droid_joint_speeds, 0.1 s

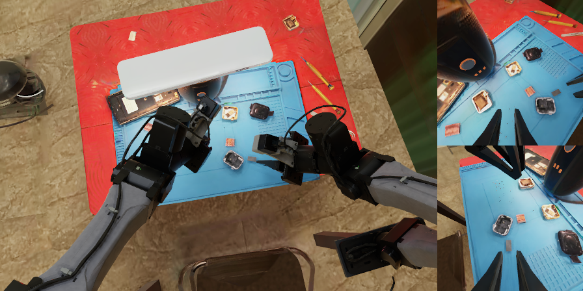R joints 25 82 27 9 -27 -27, 260 -100 41, 36 67 -65, 88 -47 0, 22. L joints -38 100 61 -12 10 11, 338 20 77, 39 -51 -77, -79 -61 0, 21. Camera 140 37 817, 22 -6 -97, -27 -96 0

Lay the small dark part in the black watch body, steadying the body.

[0.09, 0.41, 0.02, 0.27, -0.10, -0.13, 0.76, 0.00, 0.00, 0.00, 0.00, 0.00, 0.00, 0.76]
